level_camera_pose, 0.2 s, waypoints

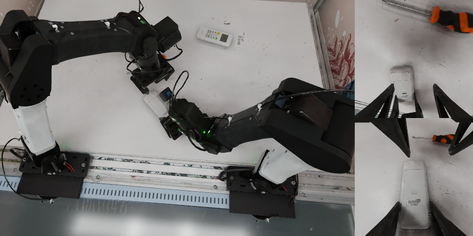R -28 685 300, -51 66 56, 76 3 65, 56. L -70 643 390, 7 100 4, 78 -8 62, 73. Camera 700, 0 92 39, 100 0 0
R493671325449566556576503565056 L482661347507600504578492562073

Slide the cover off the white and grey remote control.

R495673326453566558577500563040 L479664345500600500578500563074
